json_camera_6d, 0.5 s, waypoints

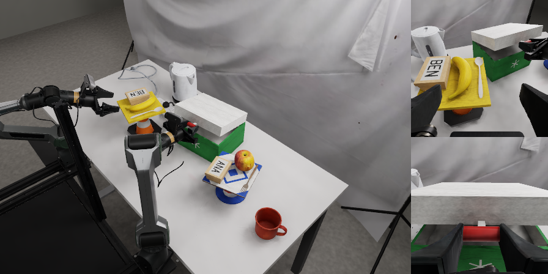R -57 -44 1320, 61 -37 71, 78 42 -46, 44. L -369 -140 1304, 84 3 53, 40 62 -67, 99. Camera 1037, 0 -74 -68
{"right": {"position": [-0.057, -0.044, 1.320], "rotation": [0.130, -0.831, -0.542, 0.784, 0.420, -0.456], "gripper": 0.044}, "left": {"position": [-0.369, -0.140, 1.304], "rotation": [0.353, -0.784, -0.510, 0.403, 0.619, -0.674], "gripper": 0.099}}

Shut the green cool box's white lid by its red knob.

{"right": {"position": [-0.058, -0.011, 1.347], "rotation": [0.175, -0.859, -0.482, 0.784, 0.418, -0.459], "gripper": 0.034}, "left": {"position": [-0.369, -0.140, 1.304], "rotation": [0.354, -0.785, -0.509, 0.403, 0.619, -0.674], "gripper": 0.100}}
